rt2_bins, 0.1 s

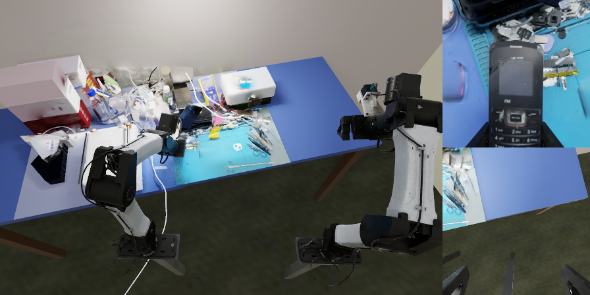R 280 -347 307, 47 2 -88, 3 -100 -1, 95. L 368 249 48, 41 -4 -91, -10 -100 0, 47. Camera -173 27 910, 54 4 -84, 3 -100 -2

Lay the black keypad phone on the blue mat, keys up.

0 128 128 128 128 128 128 0 127 119 128 129 128 113 143
